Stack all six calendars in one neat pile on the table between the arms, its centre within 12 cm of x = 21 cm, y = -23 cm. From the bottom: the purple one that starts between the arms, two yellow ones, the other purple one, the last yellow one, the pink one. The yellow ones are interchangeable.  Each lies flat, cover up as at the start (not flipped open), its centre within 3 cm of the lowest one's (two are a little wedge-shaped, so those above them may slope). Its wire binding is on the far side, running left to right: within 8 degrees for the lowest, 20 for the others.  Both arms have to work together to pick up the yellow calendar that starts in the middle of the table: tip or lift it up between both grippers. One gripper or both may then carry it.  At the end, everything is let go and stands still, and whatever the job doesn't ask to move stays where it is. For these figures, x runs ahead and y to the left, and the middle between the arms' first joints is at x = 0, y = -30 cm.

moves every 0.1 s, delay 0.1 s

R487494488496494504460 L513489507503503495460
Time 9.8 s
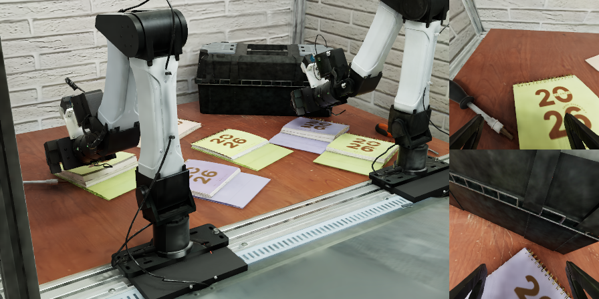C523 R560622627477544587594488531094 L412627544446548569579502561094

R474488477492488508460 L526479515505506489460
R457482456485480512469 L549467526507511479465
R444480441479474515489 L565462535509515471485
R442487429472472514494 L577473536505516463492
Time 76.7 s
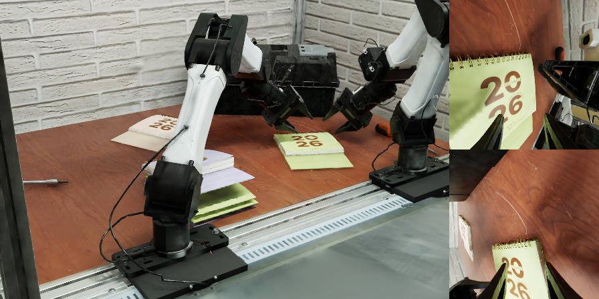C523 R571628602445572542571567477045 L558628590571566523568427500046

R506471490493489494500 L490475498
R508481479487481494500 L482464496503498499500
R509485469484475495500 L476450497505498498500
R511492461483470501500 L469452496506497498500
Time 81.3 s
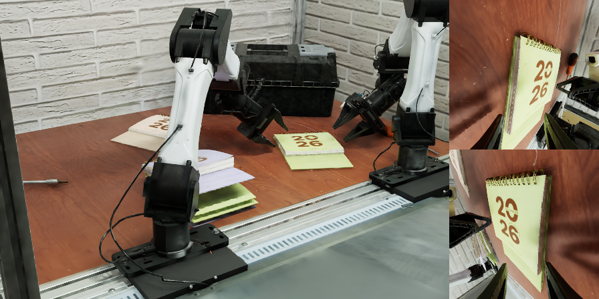C523 R574629584427567489567574501045 L542635583570567523563426523046

R496513505503500500500 L504511503
R496512504503500500500 L504509503
R497512502502499498500 L504510501499497502500
R498511500502499497500 L504513498497497503500
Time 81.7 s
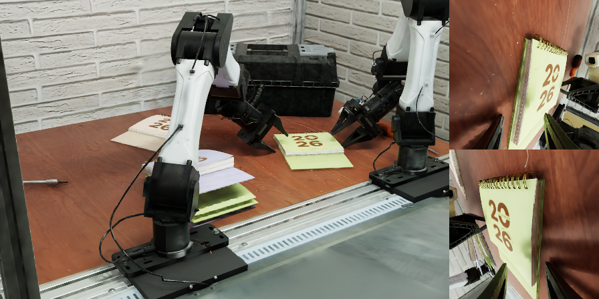C523 R573633585427567490567574502045 L542638584570567524563426523046

R497510499502499496500 L504516495495497504500
R497511498501499495500 L506519492494497505500
R496510497501499495500 L509521490493498505500
R495509497501499496500 L512522488492499504500
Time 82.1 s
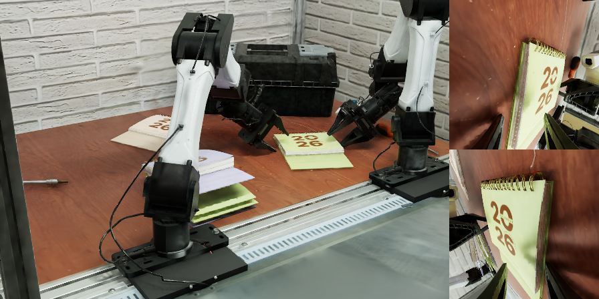C523 R571633585425566490566575502045 L543638584570566526562425523046

R496507497501499496500 L514520488493500503500
R497506497501499497500 L515517488493501502500
R497504497501499499500 L517511489495502501500
R496501497501499501500 L521506491497503500500
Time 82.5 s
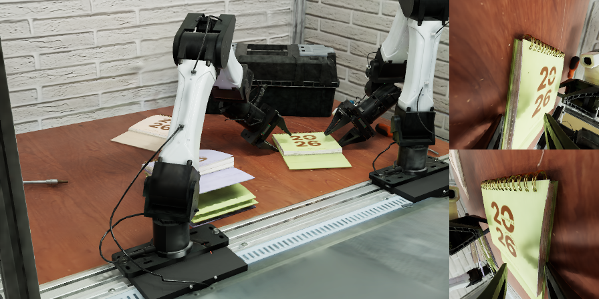C523 R569633585425566490566575501045 L545638585571566526562425522046

R495499497502499502500 L522499493499504498500
R493497498502499503500 L523493496501504497500
R493485500503499504500 L524475498503504496500
R493473502504498504500 L525458500505504496500
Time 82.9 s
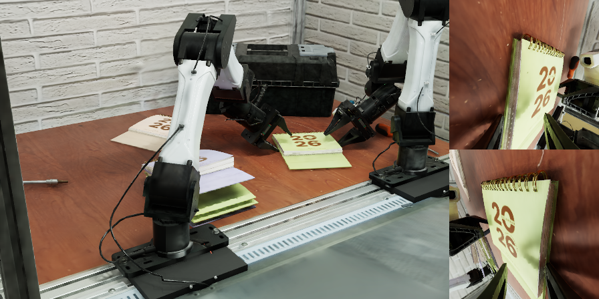C523 R569633585425565491566575501045 L545638585571566526562425522046

R493462502503499504500 L526444500505504495500
R492454502502499504500 L526429500506505495500
R482455494501498505500 L515423491507503494500
R472459483499496505500 L504420483509501493500
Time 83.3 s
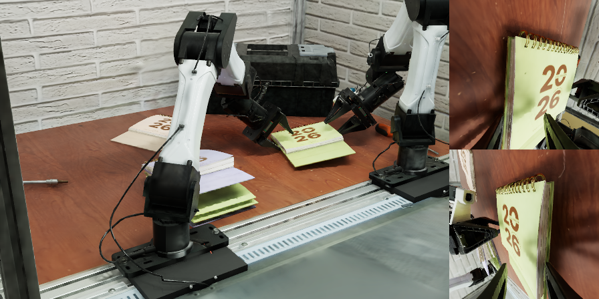C523 R568624586425566494565575504045 L546635583570567523563426525046

R458462469497493505500 L488426470508499493500
R450463463495492505500 L479433462507497492500
R448459462495492504500 L476432461507497492500
R449455466496494504500 L477430463507497492500
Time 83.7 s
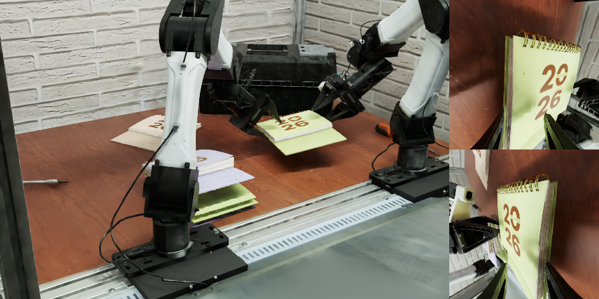C523 R557614577425565486564576511045 L534624572567569526562428530046

R449450472498495505500 L478427466508497492500
R446446477501496507500 L477428465508498492500
R442451478502496508500 L475439460507498492500
R437458477503495509500 L474451456506499492500
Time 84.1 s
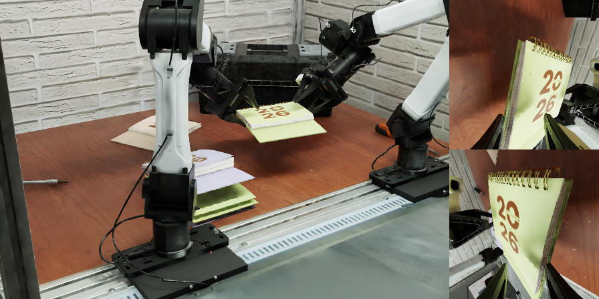C523 R544603563430566474565575513045 L519611562564569534559428536046

R433466477504495510500 L473466450504500492500
R430472479504496510500 L472476448502500492500
R428474479505497512500 L472482447501500493500
R426471479506497514500 L472485446501500493500
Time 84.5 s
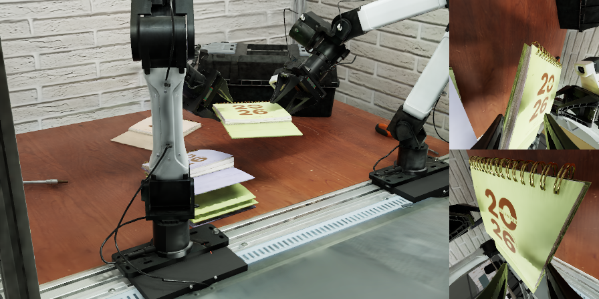C523 R529601550436567463567573517045 L504604550562567542554426540046

R425469478506497515500 L471486445500499493500
R424468477505497516500 L472488444500499493500
R427468478505497517500 L475489448500499494500
R431469478504497517500 L480491450500499494500
